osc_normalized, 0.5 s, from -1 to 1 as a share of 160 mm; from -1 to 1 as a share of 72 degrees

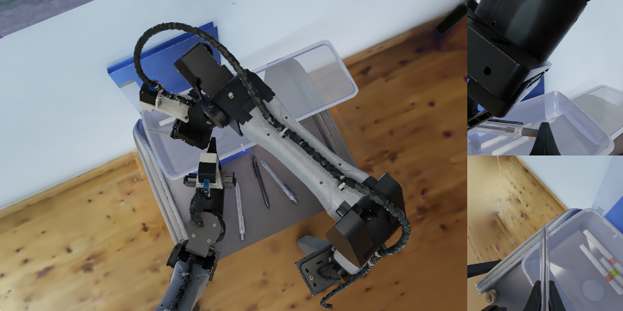R 407 -23 181, 17 60 -78, 72 -62 -32, 9. L 355 -79 171, 86 -51 -2, -51 -86 0, 0. Camera 206 -47 864, 15 -8 -98, -47 -88 0

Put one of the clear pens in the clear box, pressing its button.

[-0.004, 0.015, 0.004, 0.000, 0.000, 0.000, 1.00, 0.011, 0.015, 0.000, 0.003, -0.002, -0.001, 1.00]
